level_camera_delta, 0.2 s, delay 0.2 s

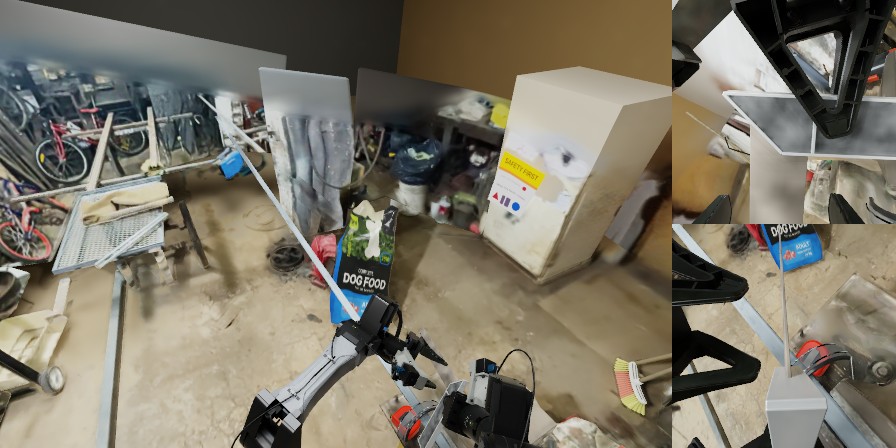R 244 749 330, -16 72 68, 90 39 -20, 12. L 227 740 390, 88 26 -40, -45 73 -52, 55. Camera 1067, 0 62 78, 100 0 0

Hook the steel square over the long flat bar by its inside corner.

R438496517500526485488 L446440558514476494501
